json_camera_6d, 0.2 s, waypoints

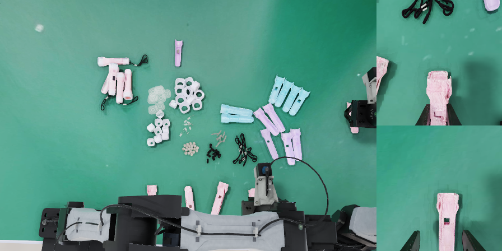R 455 -31 826, -3 -4 100, 100 3 3, 47. L 170 193 752, 2 -4 100, 100 -3 -2, 18. Camera 819, -1 -30 -95
{"right": {"position": [0.455, -0.031, 0.826], "rotation": [0.032, -0.999, -0.043, 0.999, 0.031, 0.027], "gripper": 0.047}, "left": {"position": [0.170, 0.193, 0.752], "rotation": [-0.034, -0.999, -0.042, 0.999, -0.033, -0.017], "gripper": 0.018}}

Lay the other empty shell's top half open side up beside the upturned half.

{"right": {"position": [0.435, -0.047, 0.789], "rotation": [0.071, -0.995, -0.073, 0.985, 0.059, 0.163], "gripper": 0.046}, "left": {"position": [0.157, 0.159, 0.723], "rotation": [-0.104, -0.994, -0.035, 0.975, -0.096, -0.199], "gripper": 0.005}}
